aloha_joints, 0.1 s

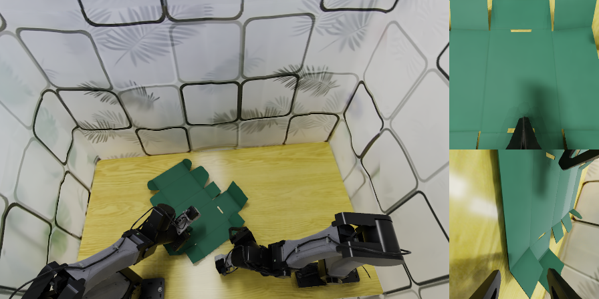R joints 82 84 25 9 38 -54, 138 -29 45, 67 40 -62, 52 34 78, 51. L joints -38 62 15 -5 14 16, 179 127 31, 33 -54 -77, -85 -52 1, 0. Camera -138 15 976, 56 -4 -83, -9 -100 -2
[-0.663, 1.085, 0.270, -0.085, 0.241, 0.274, 0.00, 1.431, 1.463, 0.428, 0.155, 0.666, -0.945, 0.55]

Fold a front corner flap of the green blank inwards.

[-0.671, 1.135, 0.242, -0.011, 0.230, 0.259, 0.00, 1.420, 1.506, 0.423, 0.212, 0.658, -0.953, 0.54]
